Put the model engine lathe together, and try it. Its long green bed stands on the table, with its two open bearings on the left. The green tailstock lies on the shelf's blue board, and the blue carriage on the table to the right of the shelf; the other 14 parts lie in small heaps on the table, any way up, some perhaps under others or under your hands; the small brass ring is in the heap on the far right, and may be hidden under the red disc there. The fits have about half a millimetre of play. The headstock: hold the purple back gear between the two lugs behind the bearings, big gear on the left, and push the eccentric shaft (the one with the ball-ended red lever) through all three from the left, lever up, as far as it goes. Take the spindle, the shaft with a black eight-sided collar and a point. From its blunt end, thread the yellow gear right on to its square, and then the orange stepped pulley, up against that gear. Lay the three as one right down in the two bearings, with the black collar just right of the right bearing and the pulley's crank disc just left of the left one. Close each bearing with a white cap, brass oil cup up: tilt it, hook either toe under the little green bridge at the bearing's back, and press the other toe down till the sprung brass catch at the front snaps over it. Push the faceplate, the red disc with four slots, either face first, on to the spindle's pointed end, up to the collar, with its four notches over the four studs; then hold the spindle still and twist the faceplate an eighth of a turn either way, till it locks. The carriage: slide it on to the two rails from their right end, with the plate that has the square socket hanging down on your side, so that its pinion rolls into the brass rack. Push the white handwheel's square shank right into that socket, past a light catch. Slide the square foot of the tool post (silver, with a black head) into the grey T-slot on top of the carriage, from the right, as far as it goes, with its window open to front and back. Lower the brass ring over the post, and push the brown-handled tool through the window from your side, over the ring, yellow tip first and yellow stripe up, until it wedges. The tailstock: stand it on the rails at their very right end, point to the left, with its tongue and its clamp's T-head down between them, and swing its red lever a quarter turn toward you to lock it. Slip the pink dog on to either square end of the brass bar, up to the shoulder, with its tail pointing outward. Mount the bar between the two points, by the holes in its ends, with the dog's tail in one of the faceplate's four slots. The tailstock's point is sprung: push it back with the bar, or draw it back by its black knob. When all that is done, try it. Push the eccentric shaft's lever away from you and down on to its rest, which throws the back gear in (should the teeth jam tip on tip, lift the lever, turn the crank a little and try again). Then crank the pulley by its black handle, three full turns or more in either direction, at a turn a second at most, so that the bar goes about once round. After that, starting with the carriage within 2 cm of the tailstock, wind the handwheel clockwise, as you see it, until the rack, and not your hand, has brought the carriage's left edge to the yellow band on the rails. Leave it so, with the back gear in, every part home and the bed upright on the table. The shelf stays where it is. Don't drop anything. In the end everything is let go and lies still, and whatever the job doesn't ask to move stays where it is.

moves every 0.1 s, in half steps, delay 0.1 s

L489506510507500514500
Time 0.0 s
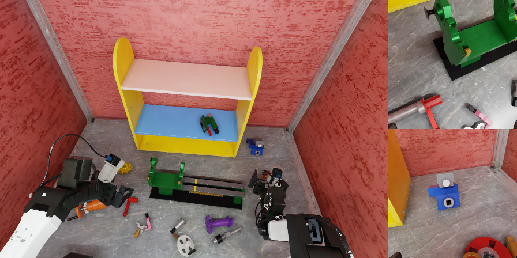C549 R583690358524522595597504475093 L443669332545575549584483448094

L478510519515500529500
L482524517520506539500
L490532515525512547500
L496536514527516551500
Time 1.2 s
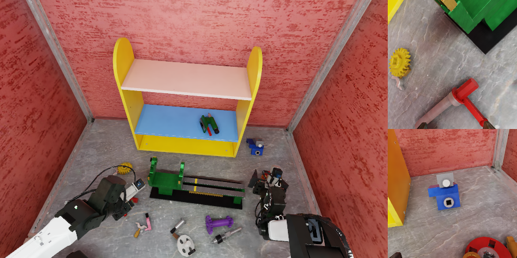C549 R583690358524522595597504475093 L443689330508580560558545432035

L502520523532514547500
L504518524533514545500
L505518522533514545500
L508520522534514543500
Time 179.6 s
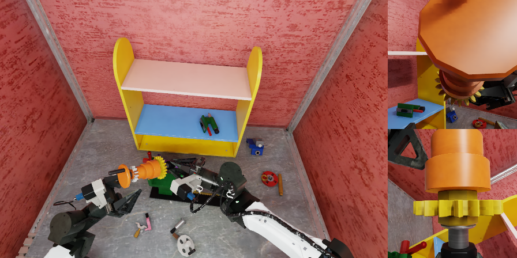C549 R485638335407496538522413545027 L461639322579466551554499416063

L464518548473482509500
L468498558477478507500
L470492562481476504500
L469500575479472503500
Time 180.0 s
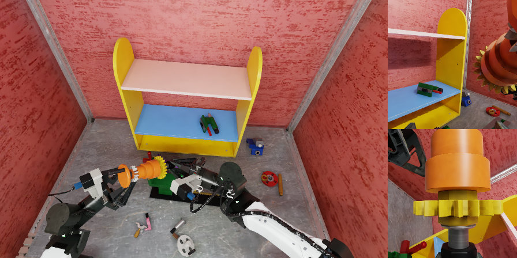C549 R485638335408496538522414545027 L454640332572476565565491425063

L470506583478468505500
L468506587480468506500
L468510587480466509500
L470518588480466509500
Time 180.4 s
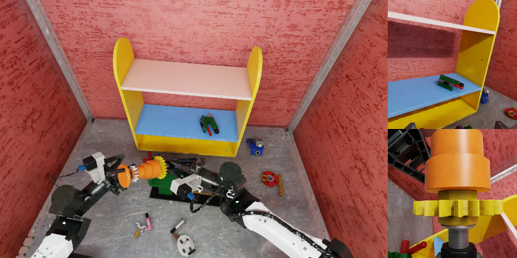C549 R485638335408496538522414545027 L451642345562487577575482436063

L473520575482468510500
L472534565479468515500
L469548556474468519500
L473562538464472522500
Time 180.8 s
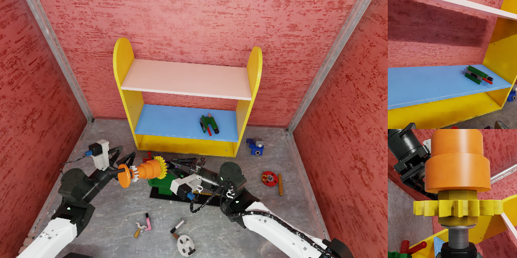C549 R485638335408496538522414545027 L446648357549501587585479452063

L475574520459476523500
R508512517503514495490 L477572499455482526500
R516526534506526487490 L475570487451484528500
R525544540507538481490 L462546478453484529500
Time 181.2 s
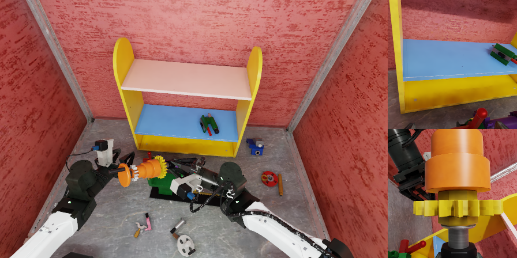C549 R486638337409496542524413543027 L441658359537524590592479468063

R527562539507544474490 L453526470454484530500
R531574537507546471490 L440510464456484529500
R532588532504546467490 L433508460455484526500
R534598532501546465490 L436498473463484521500
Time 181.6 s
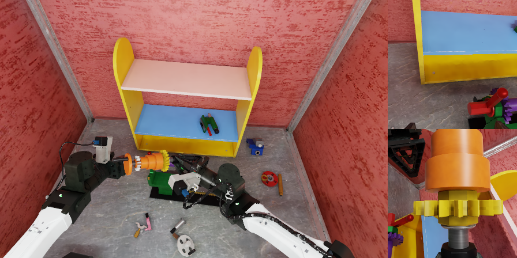C549 R489642342420501560524409534027 L434657357525545586597485480063

R538598534501548465490 L447488487471486515500
R538596534503548466490 L468496494481492511500
R536596533504548467490 L483506494487498509500
R533602533503546466490 L493512488491502506500
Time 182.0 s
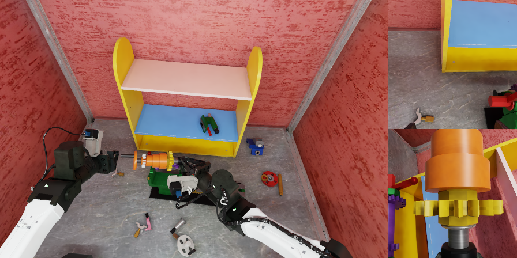C549 R494651347437510577518406527027 L428655357517554582598488488063

R533604533503546466490 L497508491494502506500
R517592525504536472490 L497502493
R505574515507526481490 L498500496
R497550508506514490490 L499496497
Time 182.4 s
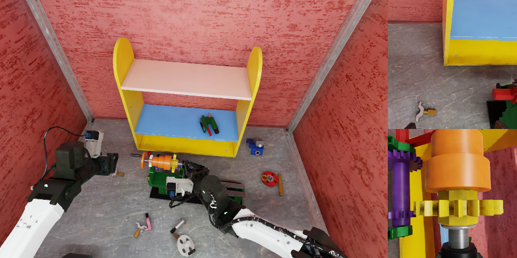C549 R497664351454519587508404526027 L427657356516557581599489488063

R500544500506506494490 L500494500
R503538499503504495490 L500494500
R502542497502502494490
R499546494500500493490
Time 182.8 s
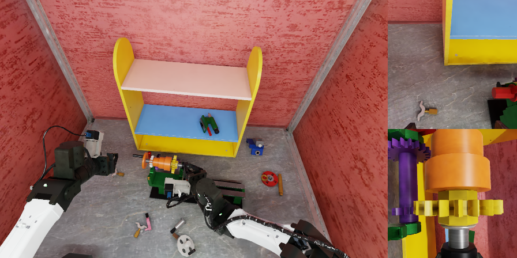C549 R497667352458519589508403524027 L427656355516557581599490487063

R498548492498498492490
R499550490498496492490
R499548490498496492490
R498550492498496492490
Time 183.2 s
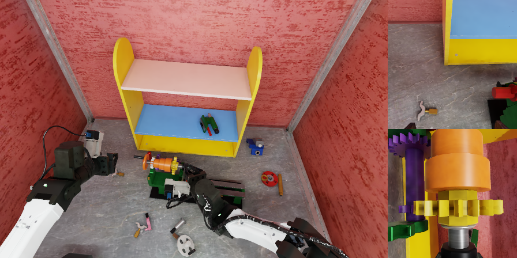C549 R497670352459521589506403525027 L427656355516557581599490487063

R497544491499496494490
R497538491499496494490
R497532491
R497528491
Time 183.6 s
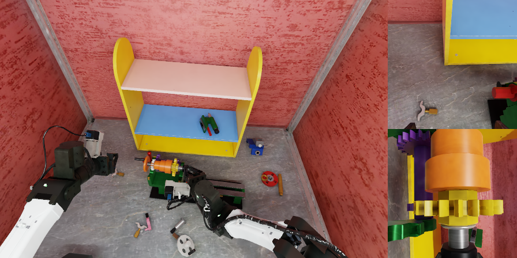C549 R497672352459522589505404526027 L427656355516557581599490487063

R497528491
R497528491
R497526493
R498516496
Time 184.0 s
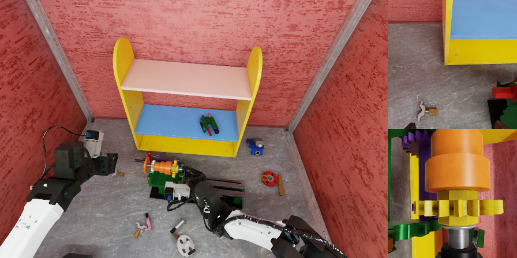C549 R497675351459523588503404527027 L427656355516557581599490487063

R498504499
R498494499
R498494499
hold
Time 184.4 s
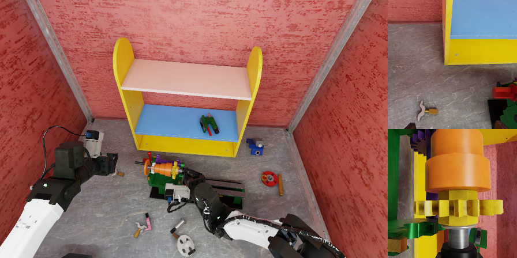C549 R497675351459522588503403526027 L427656355516557581599490487063

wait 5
R500510500
R499518502
R499524502
R498528503
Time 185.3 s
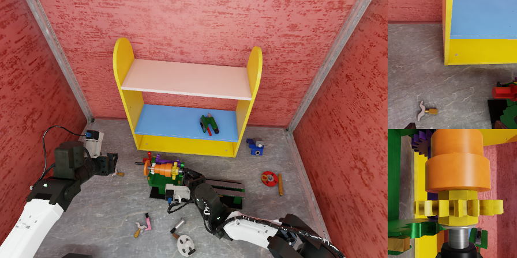C549 R497677351458523588503404526027 L427656355516557581599490487063

R496528502
R496526502
R498522503
R498518503
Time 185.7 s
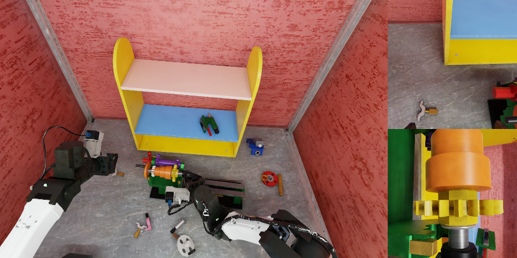C549 R497682351458524588502404527027 L427656355516557581599490487063

R500514504
R500512504
R502510504
R502508504
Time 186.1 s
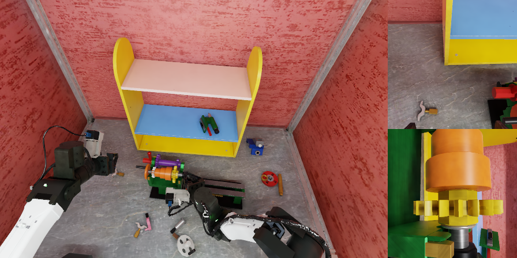C549 R497683351458523588503404526027 L427656355516557581599490487063

R504508505
R507510504
R507510504
R507510504
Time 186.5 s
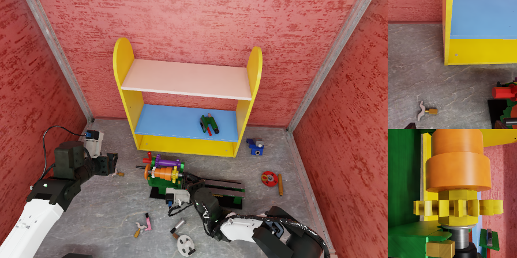C549 R497684350457522588503403526027 L427656355516557581599490487063

R505508503
R507508504
R504512505
R502516504
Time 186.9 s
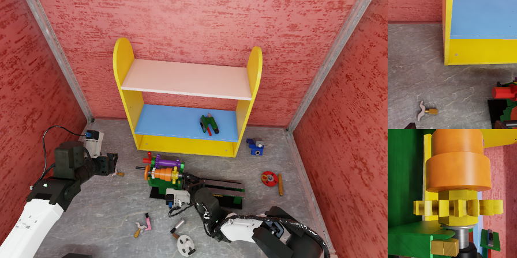C549 R497684350457522587503403526027 L427656355516557581599490487063

R501520503
R500524504
R501522506
R504518505
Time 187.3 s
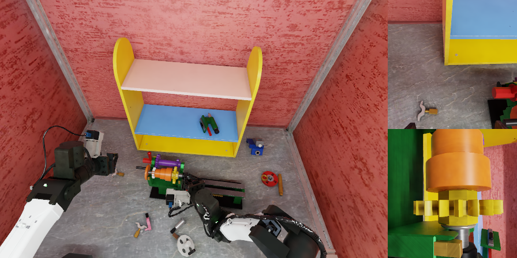C549 R497685351458521588504403525027 L427656355516557581599490487063

R502514504
R502514504
R502514504
R502514504
R502514504
R501514503
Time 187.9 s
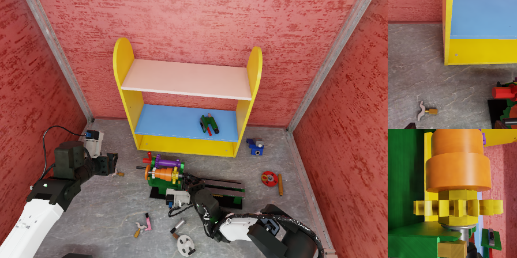C549 R497685351457521588504403525027 L427656355516557581599490487063

R502514501
R502514501
R501514503
R500514500
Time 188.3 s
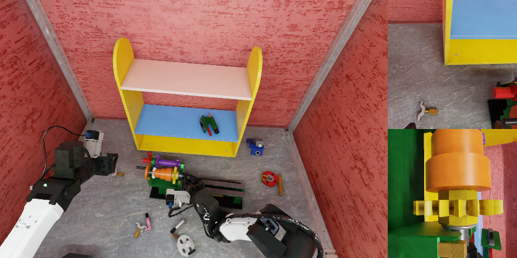C549 R497685351457520588505403524027 L427656355516557581599490487063

R500514500
R499506502
R501500503
R501492503
R499486502
R499480502
R499472502
R499474502
R499474502
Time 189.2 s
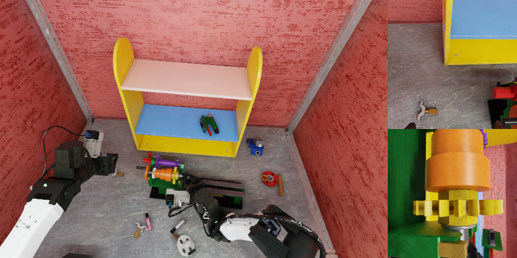C549 R497685351458523588503404526027 L427656355516557581599490487063

R499474502
R499474502
R499474502
R499474502
